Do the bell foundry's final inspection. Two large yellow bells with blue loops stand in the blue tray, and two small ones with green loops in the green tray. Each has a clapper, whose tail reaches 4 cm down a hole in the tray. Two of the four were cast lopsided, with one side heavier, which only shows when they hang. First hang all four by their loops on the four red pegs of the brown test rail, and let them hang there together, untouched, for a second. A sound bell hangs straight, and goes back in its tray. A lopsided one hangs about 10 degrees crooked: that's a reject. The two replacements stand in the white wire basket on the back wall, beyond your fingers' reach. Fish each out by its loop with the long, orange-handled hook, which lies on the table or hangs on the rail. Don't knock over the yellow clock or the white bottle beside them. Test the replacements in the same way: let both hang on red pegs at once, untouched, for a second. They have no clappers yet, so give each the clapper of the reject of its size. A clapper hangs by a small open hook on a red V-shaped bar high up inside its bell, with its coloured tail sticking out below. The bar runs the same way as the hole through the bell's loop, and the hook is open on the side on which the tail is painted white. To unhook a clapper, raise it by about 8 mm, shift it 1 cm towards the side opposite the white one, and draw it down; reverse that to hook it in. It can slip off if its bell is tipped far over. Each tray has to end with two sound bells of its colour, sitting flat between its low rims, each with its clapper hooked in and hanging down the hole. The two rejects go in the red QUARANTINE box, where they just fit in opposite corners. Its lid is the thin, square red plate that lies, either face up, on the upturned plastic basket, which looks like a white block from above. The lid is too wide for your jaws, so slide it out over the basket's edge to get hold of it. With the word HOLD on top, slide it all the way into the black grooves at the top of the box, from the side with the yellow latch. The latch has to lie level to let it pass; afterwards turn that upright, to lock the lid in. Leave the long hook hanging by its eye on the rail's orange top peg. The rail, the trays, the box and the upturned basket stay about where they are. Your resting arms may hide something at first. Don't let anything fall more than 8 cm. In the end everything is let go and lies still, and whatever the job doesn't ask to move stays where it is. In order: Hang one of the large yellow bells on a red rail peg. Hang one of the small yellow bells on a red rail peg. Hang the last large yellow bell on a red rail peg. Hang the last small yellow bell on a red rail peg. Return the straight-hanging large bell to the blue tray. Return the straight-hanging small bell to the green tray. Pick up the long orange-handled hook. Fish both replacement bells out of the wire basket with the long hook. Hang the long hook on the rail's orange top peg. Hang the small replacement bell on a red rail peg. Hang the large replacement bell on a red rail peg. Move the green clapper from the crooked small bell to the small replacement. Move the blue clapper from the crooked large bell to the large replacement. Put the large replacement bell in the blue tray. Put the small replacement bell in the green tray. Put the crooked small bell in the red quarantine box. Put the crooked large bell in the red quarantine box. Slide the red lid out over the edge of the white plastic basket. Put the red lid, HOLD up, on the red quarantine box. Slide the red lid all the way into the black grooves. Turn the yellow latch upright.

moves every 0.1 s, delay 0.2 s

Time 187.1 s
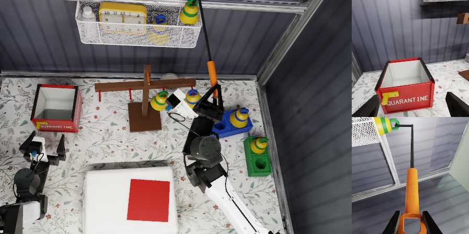C565 R550682359532474591511406469032 L422764350508499600599506492092

R497500507504499498490
R496502507502498497490
R495505509500498496490
R496506495498498496490
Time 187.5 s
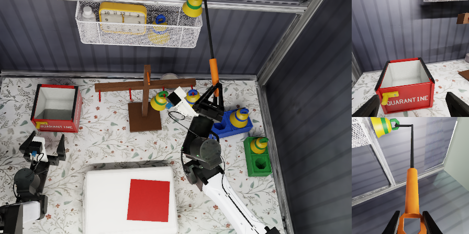C565 R551680358534468588513409462032 L422764350508499600599506492092

R497506481496497495490
R498504481496498496490
R502495469498498497490
R506491463
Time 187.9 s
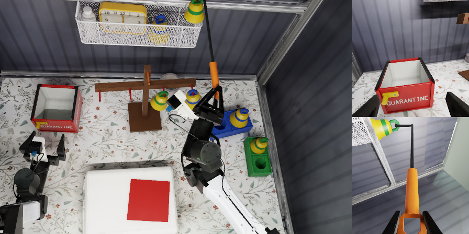C565 R551683355532469590511407464032 L422764350508499600599506492092

R508497462497500498490
R510498462496501498490
R510500463495501497490
R509505467494501496490
